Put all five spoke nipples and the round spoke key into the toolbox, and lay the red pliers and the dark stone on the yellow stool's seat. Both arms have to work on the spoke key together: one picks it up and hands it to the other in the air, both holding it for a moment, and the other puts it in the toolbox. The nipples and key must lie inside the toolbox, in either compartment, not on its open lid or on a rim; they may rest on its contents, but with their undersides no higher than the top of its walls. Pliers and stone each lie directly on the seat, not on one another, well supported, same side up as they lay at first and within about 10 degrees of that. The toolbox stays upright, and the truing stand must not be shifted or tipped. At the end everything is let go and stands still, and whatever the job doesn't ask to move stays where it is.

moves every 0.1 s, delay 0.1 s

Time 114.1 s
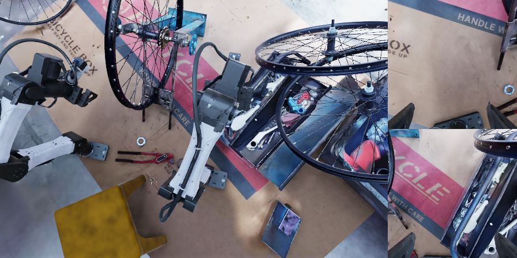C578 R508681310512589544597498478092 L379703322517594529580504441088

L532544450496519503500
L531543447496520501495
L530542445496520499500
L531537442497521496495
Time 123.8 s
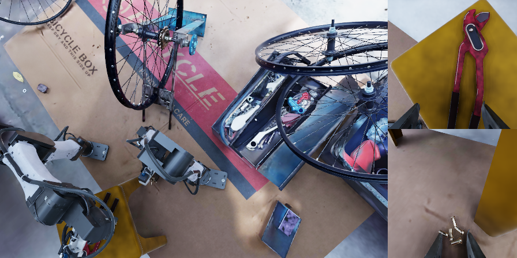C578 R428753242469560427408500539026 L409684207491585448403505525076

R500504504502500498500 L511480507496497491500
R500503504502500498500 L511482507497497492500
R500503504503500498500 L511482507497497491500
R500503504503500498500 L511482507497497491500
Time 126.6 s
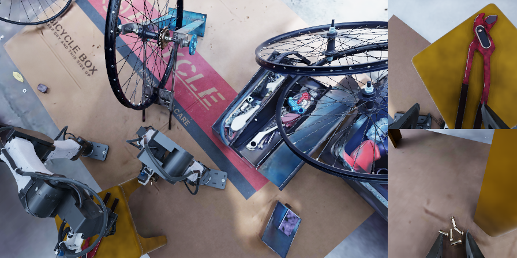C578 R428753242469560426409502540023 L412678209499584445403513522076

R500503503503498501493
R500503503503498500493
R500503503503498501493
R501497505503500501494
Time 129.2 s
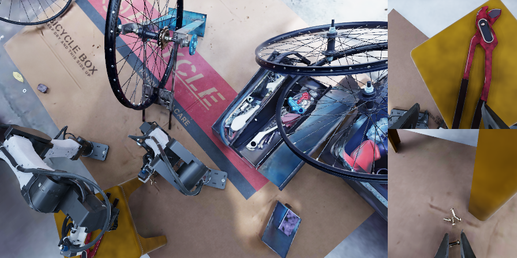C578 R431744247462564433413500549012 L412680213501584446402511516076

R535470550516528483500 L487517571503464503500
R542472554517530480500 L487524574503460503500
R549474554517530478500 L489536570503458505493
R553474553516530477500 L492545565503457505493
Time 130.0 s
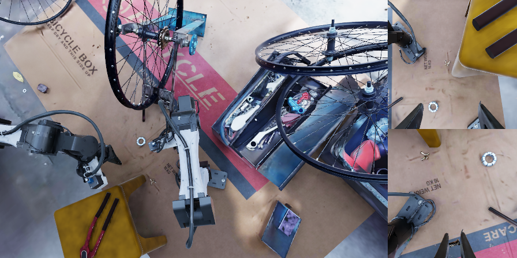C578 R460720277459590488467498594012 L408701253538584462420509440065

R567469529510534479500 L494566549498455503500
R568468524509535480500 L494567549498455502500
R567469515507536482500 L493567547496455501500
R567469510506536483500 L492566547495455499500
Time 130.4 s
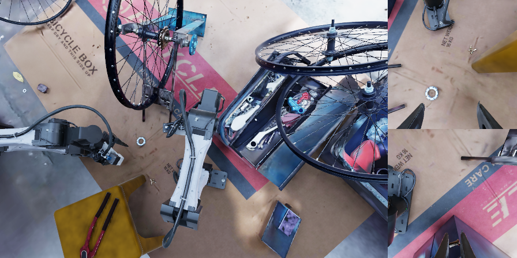C578 R481708287477596514505487599012 L408721268554582480454508411063

R565478497501538486500 L493560541494458497500
R564486488498539489500 L493554535494461496500
R565501474491539494500 L495542524494468496500
R566511464487538497500 L496532518495474497500
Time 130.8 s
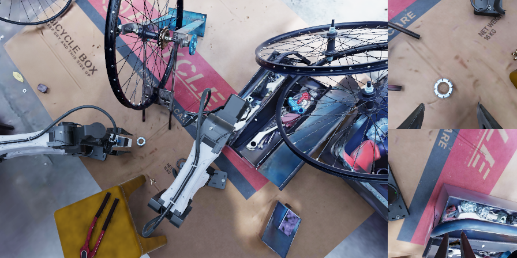C578 R502701286497597525543479588012 L408739279564577497492504400063

R563521456482536499500 L496520512497482499500
R560525453480534501500 L495513508498488501500
R547534459478529502500 L495509505500493501500
R536542467478526502500 L496508504501495500500
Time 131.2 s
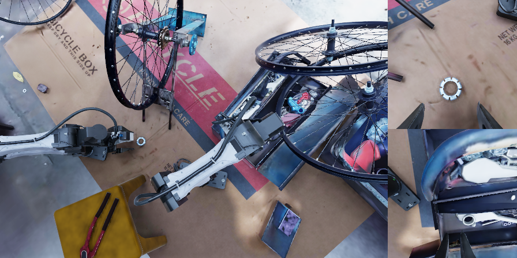C578 R521706273503599510576491565012 L408743281566575504508499400063

R518542477483518502500 L496508503501496500500
R509538484488512501500 L496508503501497501500
R504524489492507500500 L497505502
R502514491494505500500 L499502502
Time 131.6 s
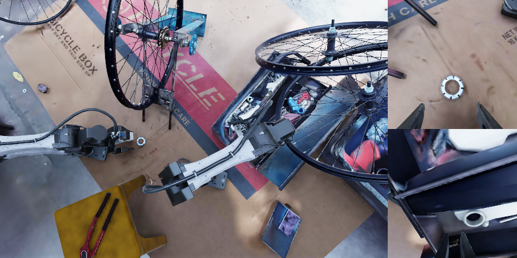C578 R527718268502600497585500552012 L408744282566575506510499401063

R503508493495504500514 L499502501
R503507494495503500507
R503507494495502500500
R503506494496502500500
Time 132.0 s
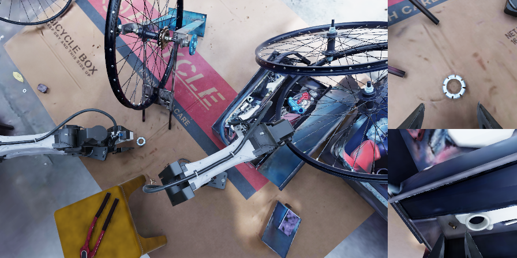C578 R527719267502600496586500551020 L407745282565575508512500401063

R502506495496502501500
R501504497
R500502498
hold
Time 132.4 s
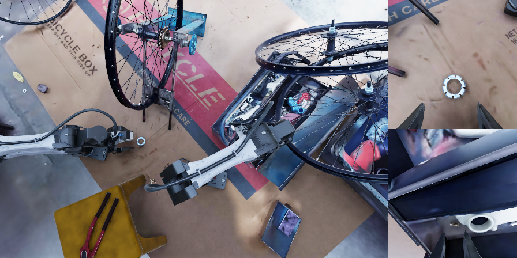C578 R528720266501600493587503549019 L407745282565575508512500401063

hold
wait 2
L505505499
L510510499
L511519499
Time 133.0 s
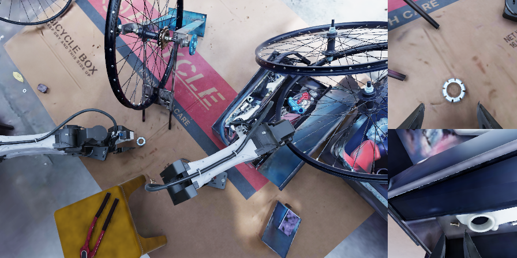C578 R528720265501600492587503549019 L410744282568573508511500401063

L510524499500499504500
L508523500500499504500
L507521501500498504500
L502514501500498503500
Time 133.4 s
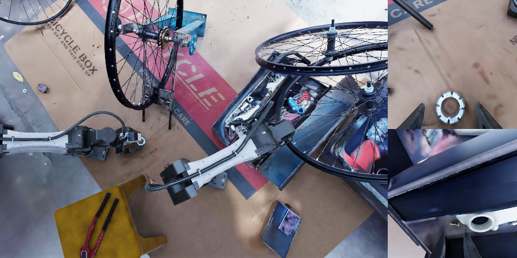C578 R528720265501600492587503549019 L415751282567574507510500401063

L499508501
L498504501
L498503501
L498503501500499502460
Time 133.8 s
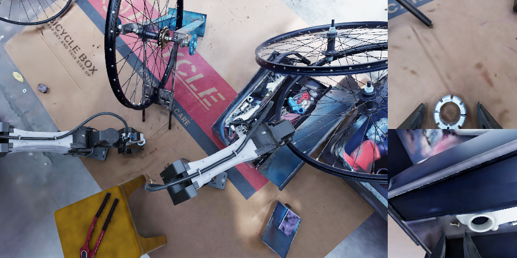C578 R528720265501600492587503549019 L415753282566575507511500401063

L498503501500499501460
L499502501500500501460
L499502501500500501461
L499502500500500501461
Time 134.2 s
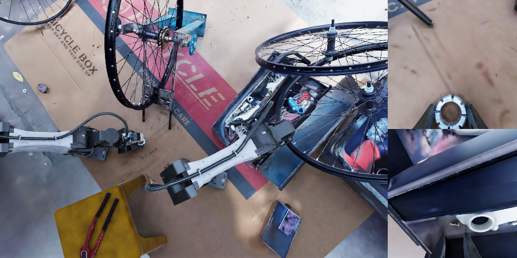C578 R528720265501600492587503549019 L415753282566575508511500401039

L499502500500500501461
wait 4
R500488501500499499500 L499488500
R500475501 L500476500499499500490
R498459512503497485500 L504471501489494498490
R498450525505494472500 L513468502479489493490
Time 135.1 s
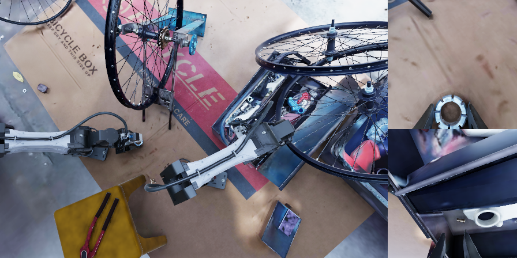C578 R526717265500600491587504549019 L412752282561579507512500401040

R484449541511494465500 L518468503470484489490
R477449551516497463500 L517471499464483488490
R469458556523500467511 L514473497460483488490
R466463557529504471511 L512473496458483487490
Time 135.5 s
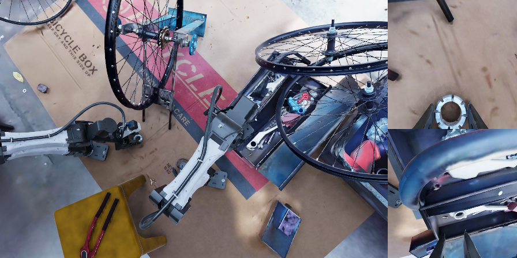C578 R517703281532594507572471564021 L413748285563578500532474409040

R461472552536507478513 L512467496458483486490
R458480547539507483508 L513462497458483485490
R455488535541507491511 L514447497458484483490
R454490528543506495508 L516432498459485481490
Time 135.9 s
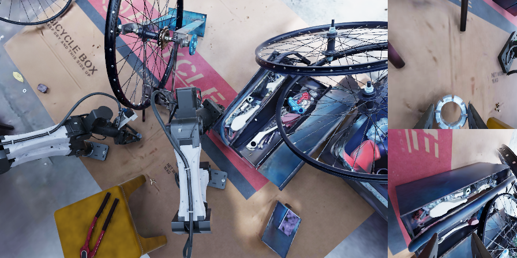C578 R499697301548577543555436553038 L413744286571569486548439437040

R454490518544504502510 L518412498460486478490
R454490513545502506507 L517401498460488478490
R455490504543500512510 L512400497461492480490
R455491497540498515507 L508404496463495482490
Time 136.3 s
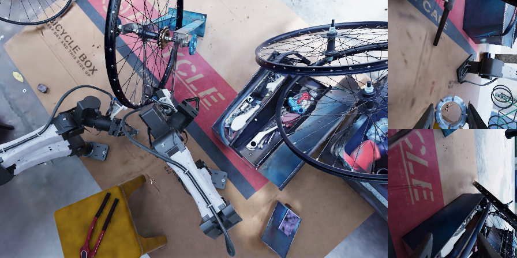C578 R477698309539553575555421526051 L418722289585548480543413475040

R456490488537496520509 L504421493470498485490
R456490482534494523507 L501435492477501488490
R458490475530492527506 L499455493485502492490
R460490470526490529500 L499468494493503494490
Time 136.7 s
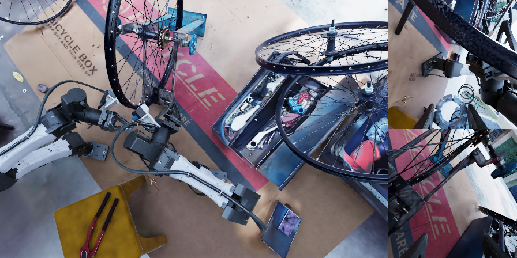C578 R456698305516529595571430509063 L420703289592531475533406505040

R464491466520488532500 L499476495497503494490
R468492463515487532500 L499478496500503494490
R473494462509487533500 L499478497501503494490
R476496462504486531500 L499479497502502494490
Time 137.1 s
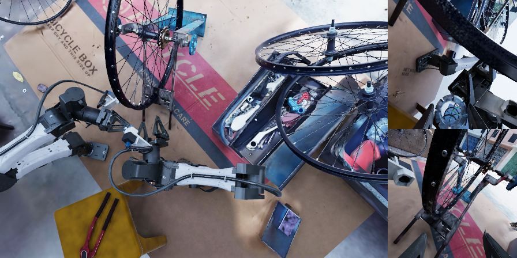C578 R439697293486510599590459516064 L420701288592529472533406511040

R477497468499486532500 L499482498503502495490
R477498473496486532500 L499489498502502497490
R479501484494487527500 L500495500
R480504491494486521500
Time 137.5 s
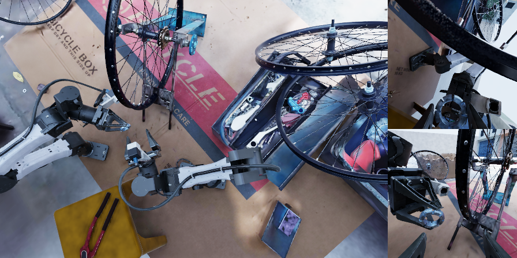C578 R429695282466501594594504534064 L420696288592525471528405509040

R482505496495487517500
R483502498495488516500
R489501500497492510500
R492500500498494506500
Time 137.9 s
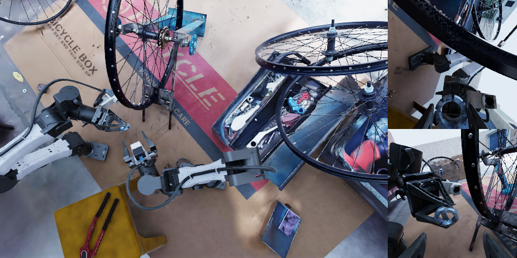C578 R425697281456498590587522544064 L420696288592525471528404508040

R495499500499497503500
R497499500
hold
hold
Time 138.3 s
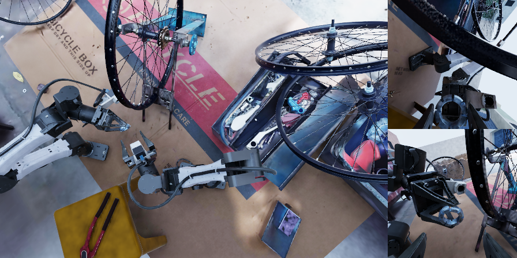C578 R423697280453498588585525546064 L420696288592525471528404507040

hold
hold
R496499506
R492499511
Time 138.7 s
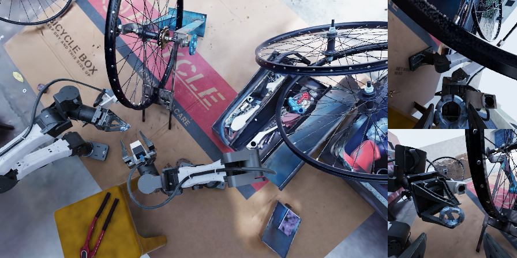C578 R423697281453498588585526546064 L419696288592525471528404507040

R487499515
R482496516
R481493515500497502500
R481489512500496503500
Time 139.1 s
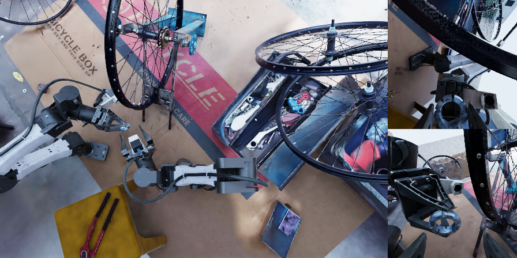C578 R421700287455499589587522544064 L419696288592525471528404507040

R486487506500496504500
R490486501500497505500
R493486499500498505500
R494486500500499504500
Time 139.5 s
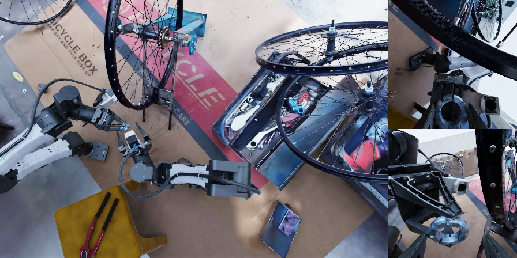C578 R418701289453500588586522546064 L419696288592525471528404507040

R495486500500499504500
R496487500500500503500
R498492500
R499496500
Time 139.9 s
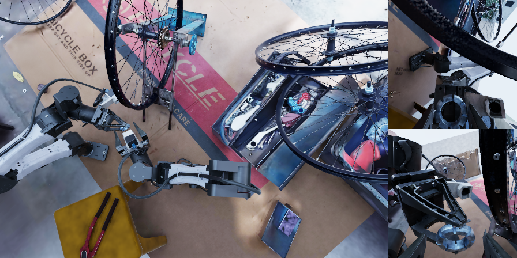C578 R416698289452499588585525547064 L419696288592525471528404507040

R500498500
hold
hold
hold
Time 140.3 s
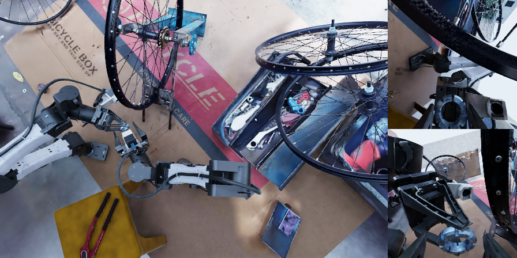C578 R416698289452499588585525547064 L419696288592525471528404507040

hold
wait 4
R501500501500500500492
R501500502500500500492
R501500502500500501460
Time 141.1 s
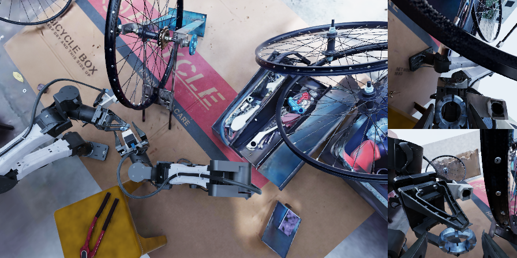C578 R416697289452499588585525547059 L419696288592525471528404507040

R501501502500500500460
R499501500500499500460
R499501500500499500460
R500501500500499500460
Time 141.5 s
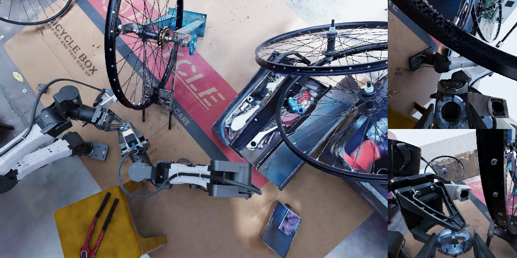C578 R417697289453499588585525546040 L419696288592525471528404507040

hold
hold
hold
hold
